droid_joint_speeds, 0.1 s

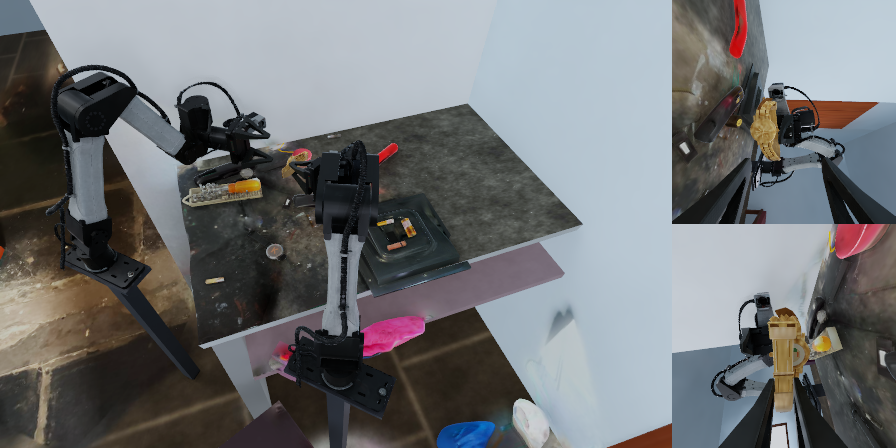R joints 20 115 50 53 -59 85, 369 -18 137, 17 98 -10, -10 -8 -99, 19. L joints -12 115 50 61 67 -88, 387 70 159, 19 -98 -2, 2 -2 100, 69. Camera -246 -417 806, 58 27 -77, 42 -91 0

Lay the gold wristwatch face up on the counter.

[0.01, 0.01, 0.01, -0.04, 0.04, -0.03, 0.93, 0.00, 0.00, -0.01, 0.00, -0.03, 0.01, 0.26]
